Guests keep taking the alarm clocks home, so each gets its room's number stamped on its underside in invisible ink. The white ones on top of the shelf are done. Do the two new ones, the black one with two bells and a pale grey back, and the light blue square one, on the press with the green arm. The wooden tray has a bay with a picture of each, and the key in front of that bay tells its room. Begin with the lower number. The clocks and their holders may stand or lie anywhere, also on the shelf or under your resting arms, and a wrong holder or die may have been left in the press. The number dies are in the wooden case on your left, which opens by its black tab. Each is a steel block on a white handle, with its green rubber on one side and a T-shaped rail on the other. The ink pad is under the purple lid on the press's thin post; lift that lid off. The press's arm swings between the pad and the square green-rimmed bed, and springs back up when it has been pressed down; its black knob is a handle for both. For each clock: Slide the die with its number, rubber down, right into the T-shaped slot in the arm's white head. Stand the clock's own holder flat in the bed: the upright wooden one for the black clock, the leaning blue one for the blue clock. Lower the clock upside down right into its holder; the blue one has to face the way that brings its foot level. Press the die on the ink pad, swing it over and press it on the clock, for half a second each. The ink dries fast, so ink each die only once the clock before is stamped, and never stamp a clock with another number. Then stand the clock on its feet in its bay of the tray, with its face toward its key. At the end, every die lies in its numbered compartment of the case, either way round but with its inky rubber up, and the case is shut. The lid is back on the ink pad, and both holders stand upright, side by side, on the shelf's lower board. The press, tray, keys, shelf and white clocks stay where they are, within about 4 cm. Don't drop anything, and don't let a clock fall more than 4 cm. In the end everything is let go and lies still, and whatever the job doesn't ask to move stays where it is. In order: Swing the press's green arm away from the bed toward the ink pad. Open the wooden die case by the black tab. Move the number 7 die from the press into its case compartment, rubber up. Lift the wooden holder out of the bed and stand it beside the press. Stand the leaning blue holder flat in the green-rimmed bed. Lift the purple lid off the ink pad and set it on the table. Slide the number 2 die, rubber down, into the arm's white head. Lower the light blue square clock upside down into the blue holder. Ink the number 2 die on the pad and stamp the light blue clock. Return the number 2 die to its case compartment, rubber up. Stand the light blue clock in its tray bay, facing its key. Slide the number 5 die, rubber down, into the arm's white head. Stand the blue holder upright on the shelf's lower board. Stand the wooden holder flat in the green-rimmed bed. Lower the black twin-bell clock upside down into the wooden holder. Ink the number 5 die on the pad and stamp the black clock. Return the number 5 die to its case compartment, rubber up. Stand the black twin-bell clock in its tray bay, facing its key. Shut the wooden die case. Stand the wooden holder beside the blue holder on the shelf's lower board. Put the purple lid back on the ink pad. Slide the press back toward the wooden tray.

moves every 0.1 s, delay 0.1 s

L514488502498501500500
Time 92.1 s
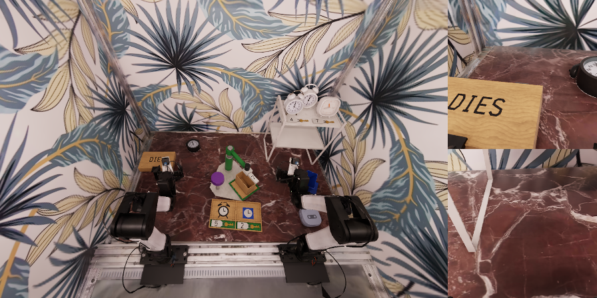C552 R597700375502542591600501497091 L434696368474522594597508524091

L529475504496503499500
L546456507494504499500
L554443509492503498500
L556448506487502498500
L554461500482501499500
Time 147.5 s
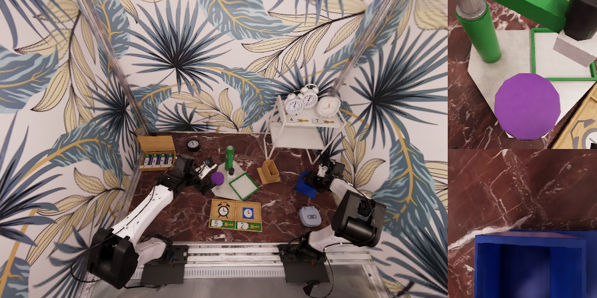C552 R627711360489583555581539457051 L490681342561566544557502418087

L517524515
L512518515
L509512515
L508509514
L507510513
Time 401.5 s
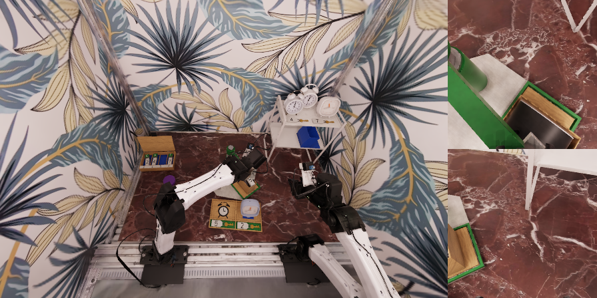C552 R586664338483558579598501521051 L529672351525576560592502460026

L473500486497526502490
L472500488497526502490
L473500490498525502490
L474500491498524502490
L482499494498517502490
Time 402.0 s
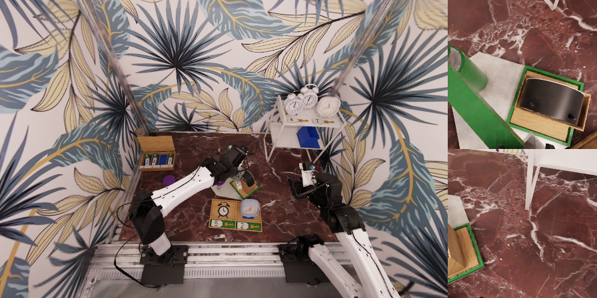C552 R586664338483558579598501521051 L520672349540577551578502437026

L489499495498511502490
L494499496498505501490
L495499497498503501490
L495499497498503501490
L495499497498503501490
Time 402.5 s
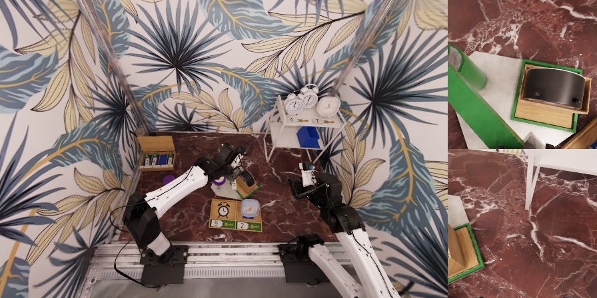C552 R586664338483558579598501521051 L517672348542577547573502432026

L496499497
L498499497
L499499498
L499499498
L499499498
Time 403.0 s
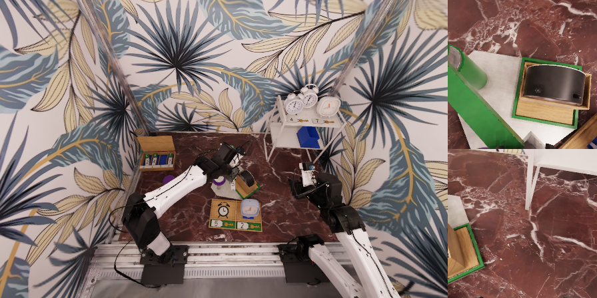C552 R586664338483558579598501521051 L517672348543578546572502430026

L499499498
L499499498
L500498498
L500498499
R486501500493503502500 L501498499500499500514
R473501501487507503500 L501498499500499500506
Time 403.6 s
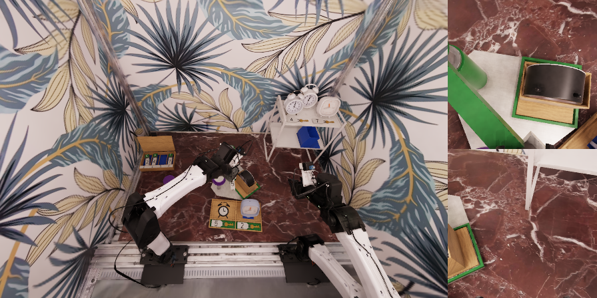C552 R583664338480560577597503523051 L516672348542579545571501430031

R453503501483514501500 L501498499500499500523
R448506500482524498500 L502498503502499498515
R446511494492528494505 L498481499504499497511
R453512491505529491505 L493466493504500497500
R458512484517524493500 L483451484502496489500
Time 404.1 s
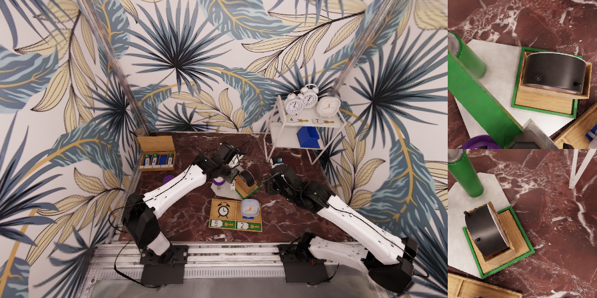C552 R553669336488575565599501517055 L514671346541581543572501431050

R459505484525519497500 L476442478499491481500
R456503483528514502500 L475453475496487472500
R451503481528510505500 L476469479492485468500
R450504479526506508500 L481487481488484466500
R449504478523504509500 L488489486488484464500
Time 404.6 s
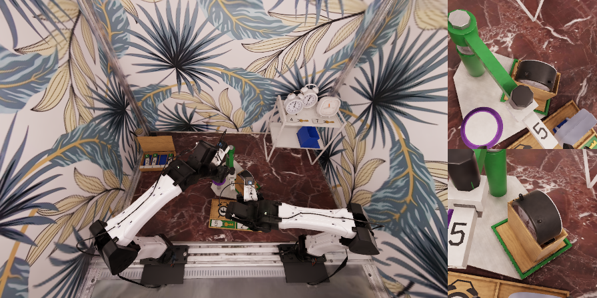C552 R529677323495558581599495510055 L503653336556567549579475444050

R466501496518505508500 L492483488490484462505
R480498514514505506500 L491475489492484460505
R496494520511505504500 L490471489494484459505
R502492517509504501500 L489470490494483459500
R506496510507503497500 L489471490493483459500
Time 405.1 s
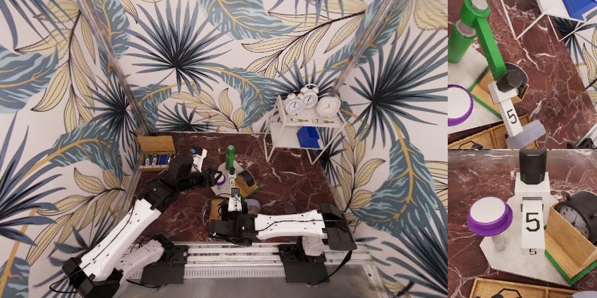C552 R517678322490547588599506508055 L495648327570543558567432470056

R509499507505502495500 L487471491493483459500
R510500506505502494500 L485472492492483459500
R510500506505502493500 L484472492492482459500
R510501505504502494500 L482473493492481459500
R508501504503501495500 L480473494492480460500
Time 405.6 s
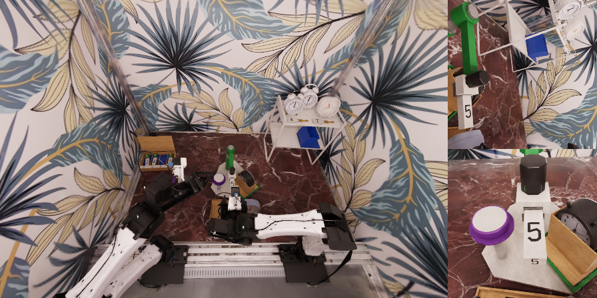C552 R518677323491544589600505508055 L489640320571518568535407487056

R506502502501501496500 L482477497493482465500
R503502500 L482481501493483469500
L486487506496486479500
L491492508498490487500
L494495509500493493500
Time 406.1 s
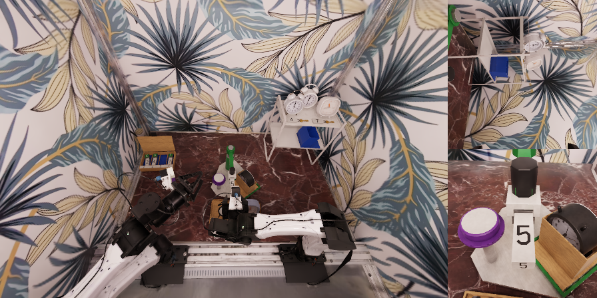C552 R520678324494543590600500507055 L485633317563502578504400500056

R498498500 L497497507501495496500
R498498500 L499497506502496497500
R498498500 L499497505503497498500
R498498500 L500498504502498498500
R498498500 L501499503
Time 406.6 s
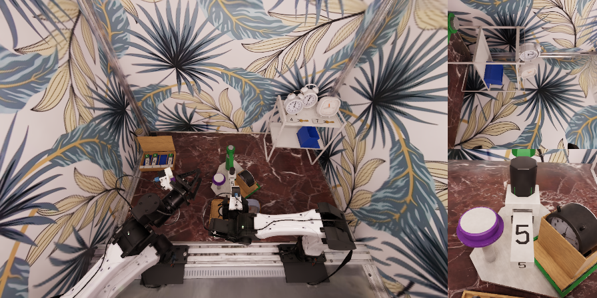C552 R519678324494543590600500507055 L484633318560500580501400499056

R498499500 L501499502
hold
L502502500
L502503500
L501503500
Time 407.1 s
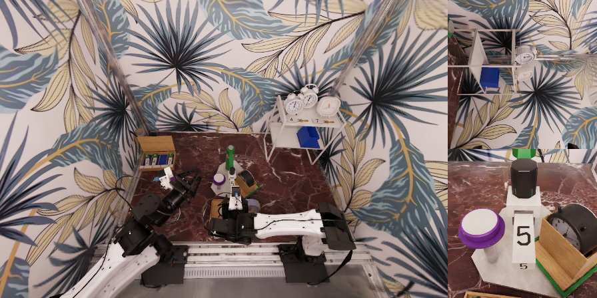C552 R519678324494543590600501507055 L484632318560499580500400498056

L500502500
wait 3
R499501510
R500502517
R500503520
R500505517
